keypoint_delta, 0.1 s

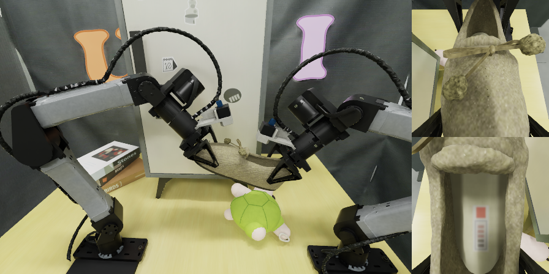R 157 316 473, -71 71 7, 11 1 99, 74. L 15 270 488, 66 75 -8, -10 -2 -99, 82. Camera 555, -1 41 91, 100 3 0

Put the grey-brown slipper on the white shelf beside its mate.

R500500500504500534496500466 L500500500504501541496499459
